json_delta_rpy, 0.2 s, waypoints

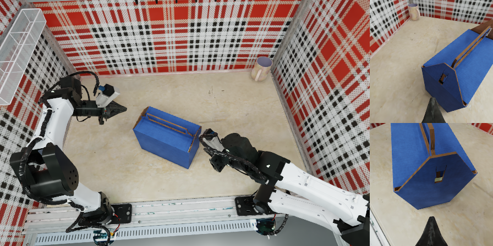R 179 -94 186, 53 57 -63, 74 -67 1, 0. L 341 212 247, 25 -85 -47, -96 -28 0, 0. Camera -111 3 874, 51 -3 -86, -6 -100 0

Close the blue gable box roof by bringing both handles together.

{"right": {"position": {"x": 1.6, "y": 1.7, "z": 9.3}, "rotation": {"roll": 1.7, "pitch": -1.2, "yaw": 0.0}}, "left": {"position": {"x": 0.0, "y": 0.0, "z": -0.1}}}
